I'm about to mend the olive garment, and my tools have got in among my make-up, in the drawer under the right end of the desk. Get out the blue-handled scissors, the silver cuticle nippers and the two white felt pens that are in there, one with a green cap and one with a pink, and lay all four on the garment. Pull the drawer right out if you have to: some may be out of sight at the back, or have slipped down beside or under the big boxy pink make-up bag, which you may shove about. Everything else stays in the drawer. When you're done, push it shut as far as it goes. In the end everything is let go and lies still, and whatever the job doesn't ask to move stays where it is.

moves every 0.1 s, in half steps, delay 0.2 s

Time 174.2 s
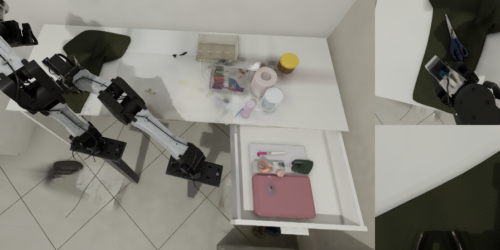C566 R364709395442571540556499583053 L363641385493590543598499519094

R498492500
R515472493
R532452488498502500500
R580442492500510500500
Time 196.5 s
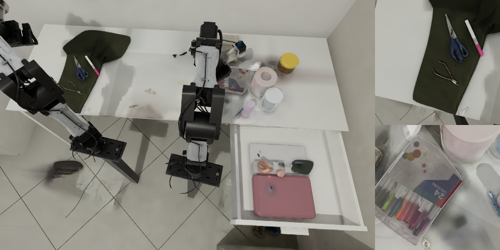C566 R542677383552582524538503408023 L363641385493590543598499519094

R624512359490584522500
R613520357494582523500
R605522358498580523500
R597524355502578522505
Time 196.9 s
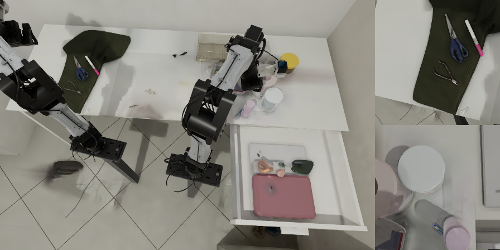C566 R570675363552585497490503401023 L363641385493590543598499519094

R591526358504578522505
R585532356505576519500
R581536356507574519500
R575538357509572517500
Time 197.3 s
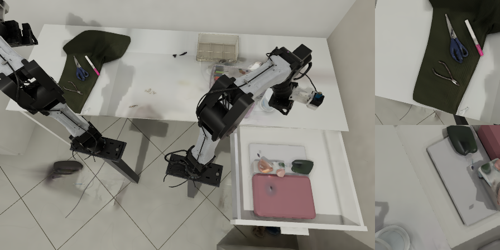C566 R592678340541589479447504415027 L363641385493590543598499519094

R573538360511572516500
R572538362513570514500
R570540364513572514500
R565552369513570514505
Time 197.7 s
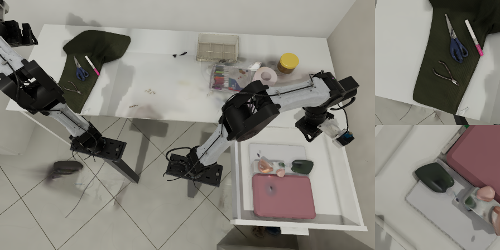C566 R611683315528591469417507444027 L363641385493590543598499519094

R561566374513570514505
R544600393513564516500
R531626407513558516500
R506650440511542516500
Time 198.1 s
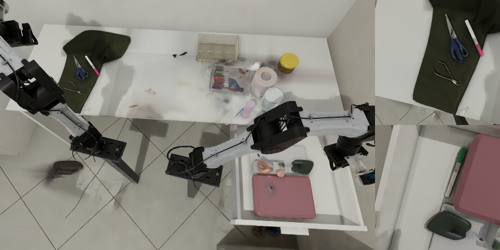C566 R630691292518592467403512480031 L363641385493590543598499519094

R494656466509530515500
R486628492508518511500
R489604504505510507500
R485564507505506505500
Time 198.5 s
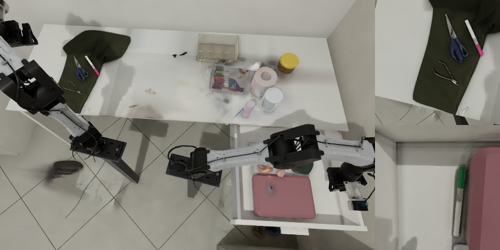C566 R635713279507594467400508502031 L363641385493590543598499519094

R483536505503504506500
R479520506503504508500
R474516504504502510500
R468516505504502513500
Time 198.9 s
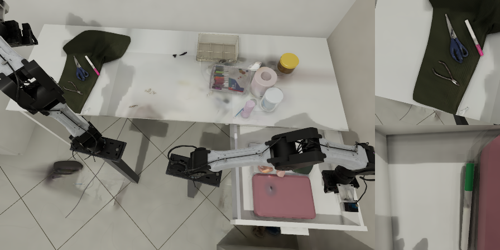C566 R637721279508594468401510505031 L363641385493590543598499519094

R466516506502502514500
R468512505502502514500
R474510502502502512500
R482504503501500508500
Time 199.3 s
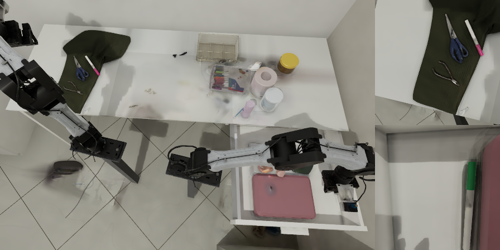C566 R637722279508595468401510505031 L363641385493590543598499519094

R488504502
R494502501
hold
R504496499
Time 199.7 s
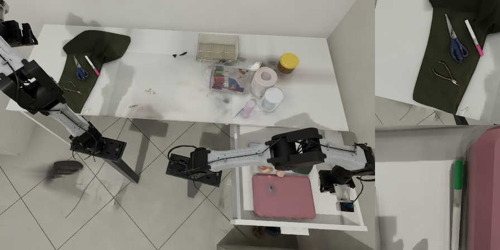C566 R634724280503595469400506506031 L363641385493590543598499519094

R504496499
R504496499
R504496499
R504496499
R504496499
R504496499
R504496499
R504496499
R504496499
R504496499
R504496499
R504496499
R505518495500502500500
R509540492
R510560488501502504500
R504580487501502508500
R499578484500502510500
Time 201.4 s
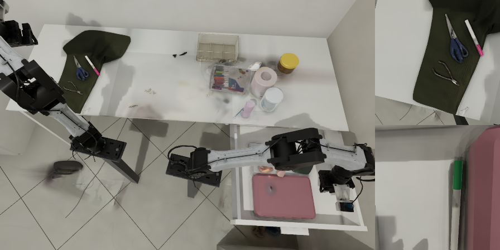C566 R634725280503595469400505506031 L363641385493590543598499519094

R495564485502502510500
R494540491
R491526497
R480520501
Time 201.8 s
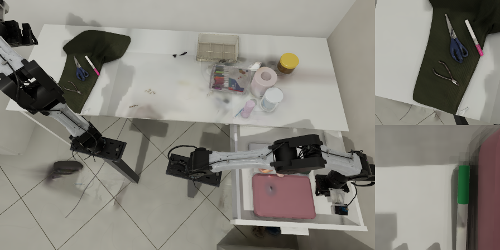C566 R635735277500595469400502508031 L363641385493590543598499519094

R468520503501500506500
R464510504
R476486502
R478474502
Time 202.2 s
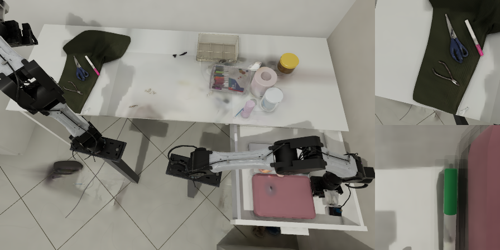C566 R631740277496595469400498508031 L363641385493590543598499519094

R478474502
R482480501
R484484501
R488486502
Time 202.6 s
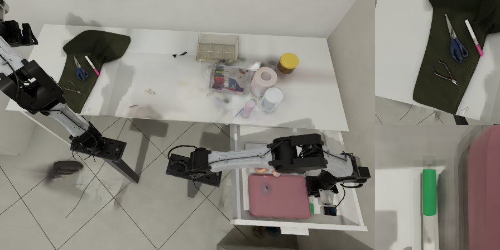C566 R627739277497595469400499508032 L363641385493590543598499519094

R490486502
R502486502
R512486500
R518488499
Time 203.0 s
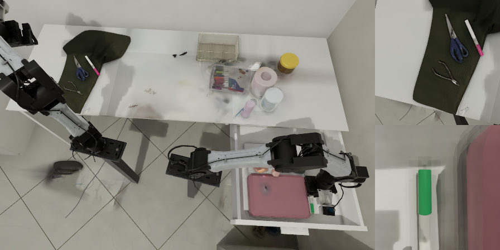C566 R626739277498595469400500508032 L363641385493590543598499519094

R520498499
R498518500502500510500
R480530501501500516500
R474528502501500516500
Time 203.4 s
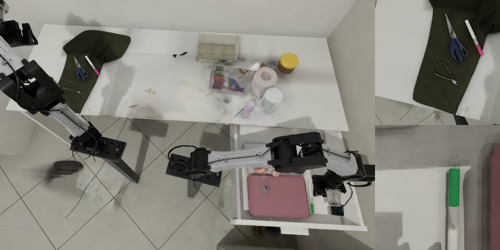C566 R633734277503595469400506508032 L363641385493590543598499519094

R480520501500500512500
R484516501501500508500
R486516500501500506500
R486518500501500506500
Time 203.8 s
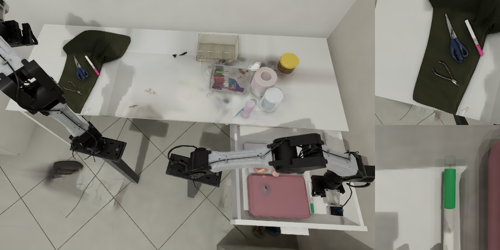C566 R631736277500595469400502508032 L363641385493590543598499519094

R488516502501500506500
R488514502
R492508501
R496502501
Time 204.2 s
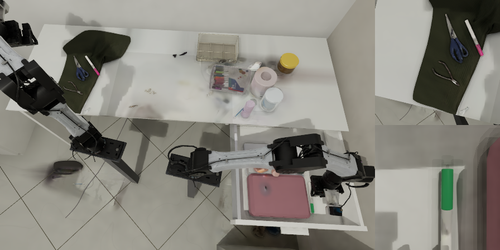C566 R631737277498595469400501508032 L363641385493590543598499519094

hold
hold
hold
R502496500
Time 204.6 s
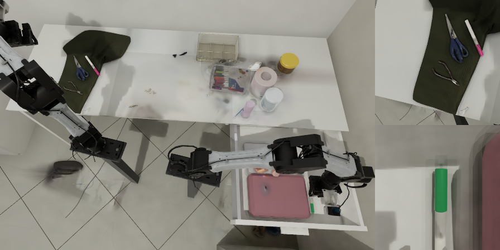C566 R630738277497595470400499508032 L363641385493590543598499519094

R502496500
R504502499
R504508501
R504512499
R504518499
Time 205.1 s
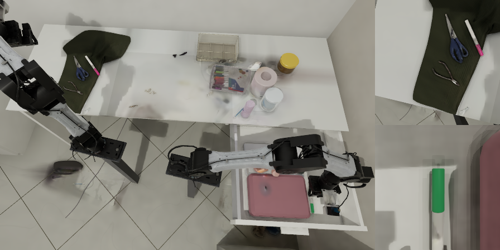C566 R629738277496595470400498508032 L363641385493590543598499519094

R506520499
R506522501
R504524499
R504522499
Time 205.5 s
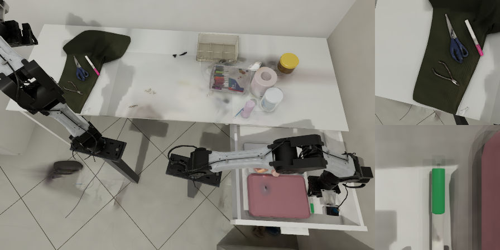C566 R629739277497595470400499508032 L363641385493590543598499519094

R504518499
R504516499
R504514499
R502514500
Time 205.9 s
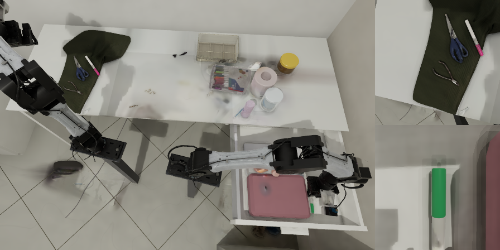C566 R629741277497595470400499508032 L363641385493590543598499519094

R502512500500500500468
R502510500500500500468
R502510500500500500486
R498512502
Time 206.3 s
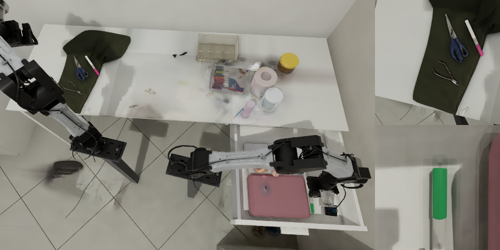C566 R630742277497595470400499508007 L363641385493590543598499519094

R498512500
R498512500
R496486503500498500500
R493460505500496498500
R489420506497494494500
R489382508497492492500
R495346507496490487500
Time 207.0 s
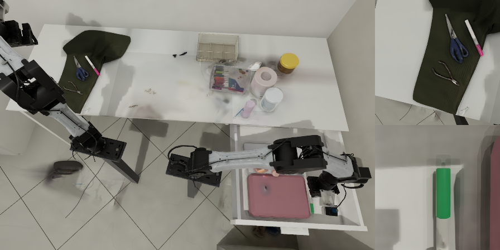C566 R629741277497595469400500507000 L363641385493590543598499519094

R512318508497488480500
R512328510495488481500
R506356511495490485500
R497404509496492490500
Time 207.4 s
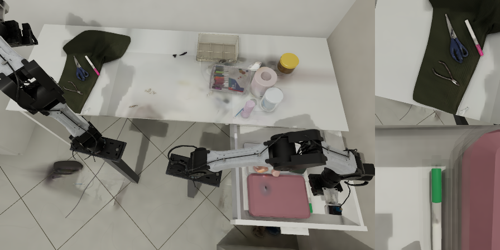C566 R627728278500595469400502504000 L363641385493590543598499519094

R495432505497494494500
R496444503497496494500
R500442502497498492500
R504442501497498492500
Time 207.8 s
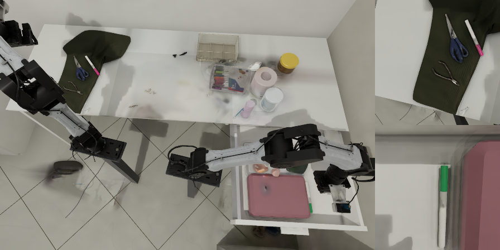C566 R627720279504595469400504501000 L363641385493590543598499519094

R504442501497498492500
R504444501496498490500
R508452501496498490500
R506468501497500492500
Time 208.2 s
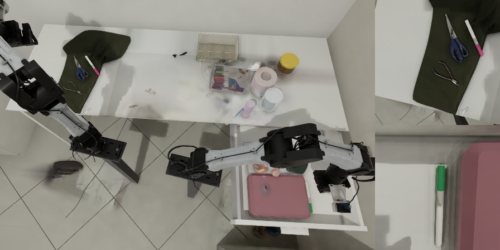C566 R627718279503595469400504501000 L363641385493590543598499519094

R502494498
R497510496
R497512496
R498512498
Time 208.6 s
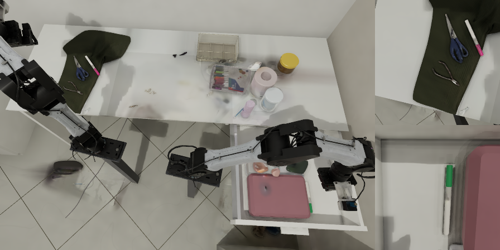C566 R628711279508594468400509500000 L363641385493590543598499519094

R498512498
R498512498
R498512500
R500510500
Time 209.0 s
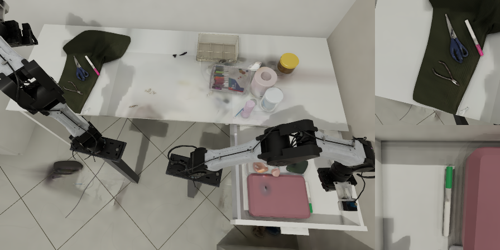C566 R628711279508594468400509500000 L363641385493590543598499519094

R500510500
R500508500
R500508500
R500508500
R500506500
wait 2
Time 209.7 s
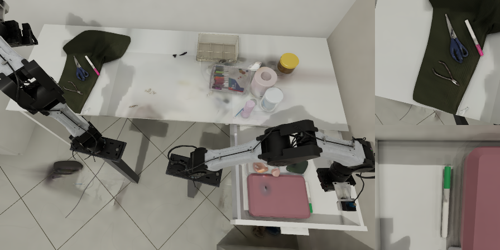C566 R627712279507594468400508500000 L363641385493590543598499519094

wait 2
R504518497502502502533
R505538495505506503533
R509566492505508505522
R510582490503506506500
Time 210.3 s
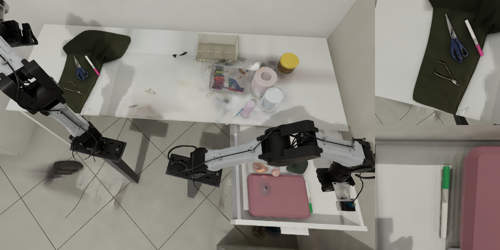C566 R627714279506594468400507501021 L363641385493590543598499519094

R513582492503506506500
R514576489505506503500
R516560489504506499500
R515548491504504499500
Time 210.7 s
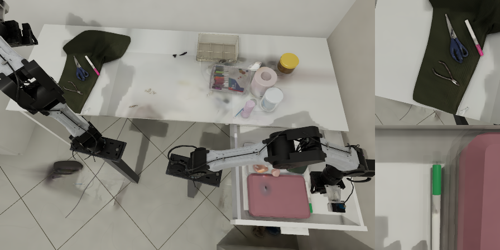C566 R626728279498595468400499503032 L363641385493590543598499519094

R511530496
R512518498
R498508500503502495500
R488504500
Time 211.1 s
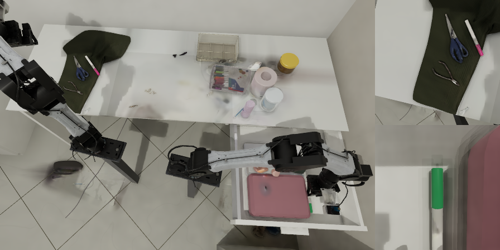C566 R627737278496595468400497504032 L363641385493590543598499519094

R474502502
R474488500503502495500
R482472501503502493500
R488470500503500493500
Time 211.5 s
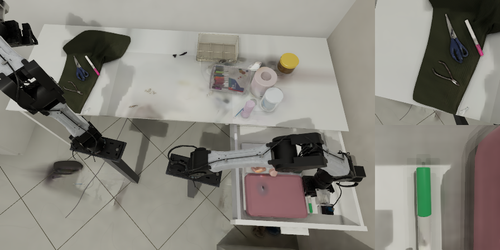C566 R624741278495595468400496505032 L363641385493590543598499519094

R498470500503500493500
R502470500503500493500
R514472498
R526470498504502497500
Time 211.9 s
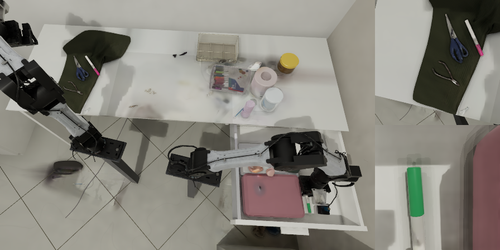C566 R621741278496595468400497505032 L363641385493590543598499519094

R532472497
R534480498
R506504499503502506500
R488518500504502511500
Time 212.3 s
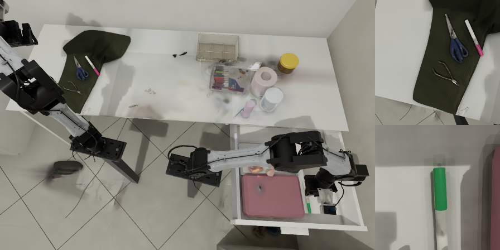C566 R627737278500595468400501505032 L363641385493590543598499519094

R484520499504502510500
R492514499503502506500
R496510501
R498512498
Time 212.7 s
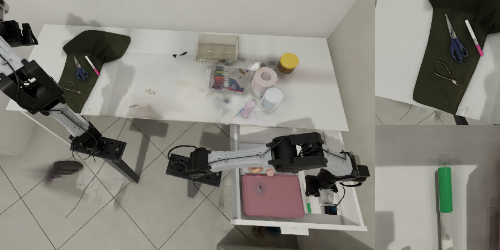C566 R627739278497595468400498505032 L363641385493590543598499519094

R498514498
R500516498
R502514498
R502514498
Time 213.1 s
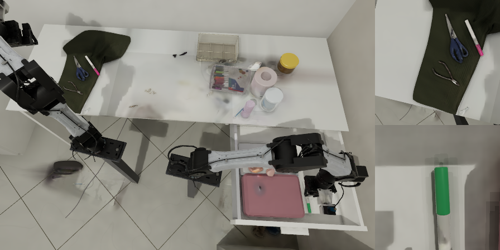C566 R626741278496595468400497505032 L363641385493590543598499519094

R504510497
R504506497
R502504498
R502504498
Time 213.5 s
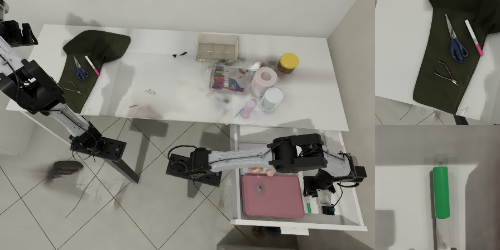C566 R626742278495595468400497505032 L363641385493590543598499519094

R502504498
R502504498
hold
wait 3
R503500504
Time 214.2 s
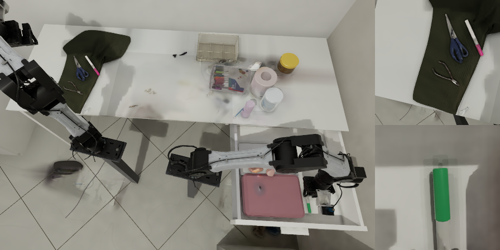C566 R626743277495595468400497506032 L363641385493590543598499519094

R503498504
hold
hold
hold
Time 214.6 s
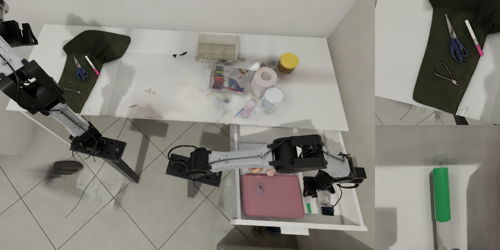C566 R626743278496595469400497506032 L363641385493590543598499519094

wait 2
R498502500
R494506499
R492510499
R490514500
R488514500
R486516500
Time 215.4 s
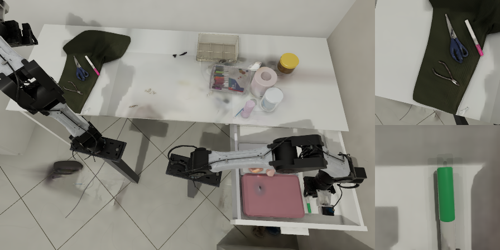C566 R627743278497595469400498506032 L363641385493590543598499519094

R484516501
R486516500
R486516500
R484516501
R486516500
R486516500
R484516501
R486516500
R486510500
R486506500
R486506500
R486506500
R488506500501500504468
R488506500500500502468
R486506500501500504486
R486506502501500504493
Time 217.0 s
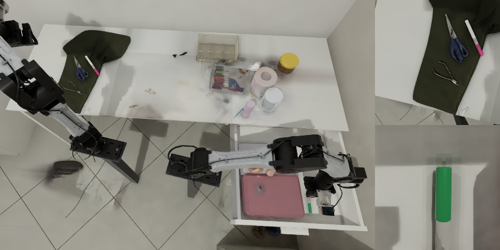C566 R627743278497595469400499506011 L363641385493590543598499519094

R486506502501500504493
R486506502501498504493
R486506500
R486504500
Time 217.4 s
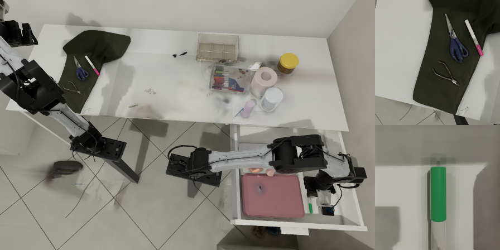C566 R627743278498595469400499506008 L363641385493590543598499519094

R486506500
R486506502
R486506502
R486506502
R486506500
R488504500
R486478502500498502493
R487452504500496500493
R485412507499492496493
